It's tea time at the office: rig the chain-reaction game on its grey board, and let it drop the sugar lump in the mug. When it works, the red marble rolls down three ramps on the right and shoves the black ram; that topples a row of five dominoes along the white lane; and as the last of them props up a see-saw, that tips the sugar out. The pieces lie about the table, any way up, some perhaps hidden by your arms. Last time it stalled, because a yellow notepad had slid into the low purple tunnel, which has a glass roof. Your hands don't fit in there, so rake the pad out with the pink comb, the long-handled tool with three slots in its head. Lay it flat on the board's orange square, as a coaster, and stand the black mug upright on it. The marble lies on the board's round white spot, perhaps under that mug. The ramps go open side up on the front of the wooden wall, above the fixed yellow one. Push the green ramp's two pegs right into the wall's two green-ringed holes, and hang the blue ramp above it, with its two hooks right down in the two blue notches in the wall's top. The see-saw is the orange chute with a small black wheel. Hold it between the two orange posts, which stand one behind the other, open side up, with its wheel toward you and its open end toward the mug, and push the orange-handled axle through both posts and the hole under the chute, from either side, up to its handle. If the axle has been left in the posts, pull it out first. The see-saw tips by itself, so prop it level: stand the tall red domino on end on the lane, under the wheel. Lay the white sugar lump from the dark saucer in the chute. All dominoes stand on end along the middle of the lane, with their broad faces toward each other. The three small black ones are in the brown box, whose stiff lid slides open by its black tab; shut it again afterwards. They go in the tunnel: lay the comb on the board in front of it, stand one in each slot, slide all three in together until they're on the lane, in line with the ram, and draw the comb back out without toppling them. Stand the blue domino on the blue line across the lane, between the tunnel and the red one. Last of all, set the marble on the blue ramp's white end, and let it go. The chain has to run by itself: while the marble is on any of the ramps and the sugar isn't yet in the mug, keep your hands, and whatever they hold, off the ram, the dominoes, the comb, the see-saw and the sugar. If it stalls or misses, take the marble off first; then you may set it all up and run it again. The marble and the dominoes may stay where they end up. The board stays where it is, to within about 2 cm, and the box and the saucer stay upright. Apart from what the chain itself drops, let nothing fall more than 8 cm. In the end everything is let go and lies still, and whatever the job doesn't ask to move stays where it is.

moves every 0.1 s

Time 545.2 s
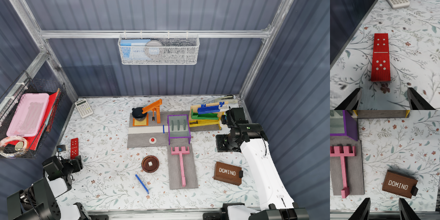C551 R565682342499595531600500502039 L382722347477559577596501527064

L499507494498497499500
L500506494498498499500
L501506495498499498500
L502506495
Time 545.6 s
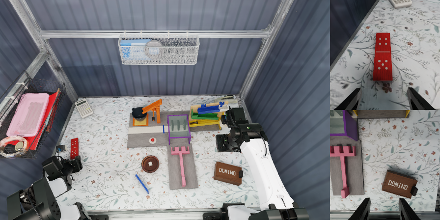C551 R565682342500595531600500502039 L381723347476560577596501529064

L502506495
L502506496
L502506496
L503506496
L503505496
L503505496
L503505496
L503505496
L503505496
L503513496493493496500
L504520497488487493500
